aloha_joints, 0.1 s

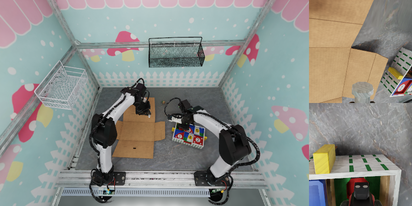R joints 24 98 69 -48 -3 -50, 319 -153 65, 17 13 -98, 95 -28 12, 26. L joints -23 117 106 -69 24 -34, 370 73 135, -1 -43 -90, 15 -89 43, 13. Camera -89 23 881, 59 1 -80, 1 -100 -1
[-0.409, 2.033, 1.848, -1.205, 0.414, -0.589, 0.14, 0.417, 1.717, 1.200, -0.837, -0.056, -0.873, 0.27]

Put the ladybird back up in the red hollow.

[-0.409, 2.033, 1.848, -1.205, 0.414, -0.589, 0.06, 0.426, 1.737, 1.176, -0.798, -0.016, -0.855, 0.22]
